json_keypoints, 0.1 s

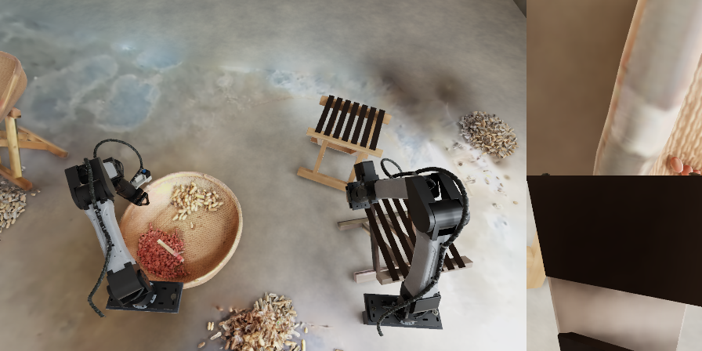R 401 -290 218, 33 7 -94, -92 -21 -34, 42. L 404 584 89, 5 -16 -99, -44 -89 12, 75. Camera -98 31 1202, 51 2 -86, 5 -100 1
{"right": {"points": [360.9, -298.4, 331.4, 429.0, -283.5, 228.9, 372.3, -296.6, 208.0]}, "left": {"points": [397.8, 602.9, 207.7, 383.5, 542.0, 94.9, 424.6, 626.4, 83.7]}}

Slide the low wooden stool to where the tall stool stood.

{"right": {"points": [359.1, -276.0, 355.0, 416.8, -259.0, 250.7, 399.4, -263.9, 242.2]}, "left": {"points": [397.6, 602.9, 207.9, 383.2, 541.9, 95.1, 424.5, 626.4, 83.9]}}
